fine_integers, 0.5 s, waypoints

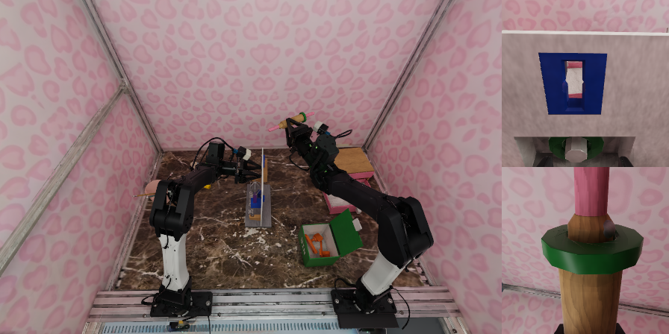R 496 -76 373, 89 42 17, 17 4 -98, 27. L 417 36 203, -7 -99 -12, -100 7 3, 44. Camera -114 59 873, 64 1 -77, -1 -100 -2
49627,-7577,37274,-12550,7642,-9621,2732,41739,3556,20284,12585,-13073,10794,4386

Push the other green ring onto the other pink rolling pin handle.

49633,-7574,37236,-12550,7642,-9621,1688,42205,2709,20449,12749,-13156,11071,4418
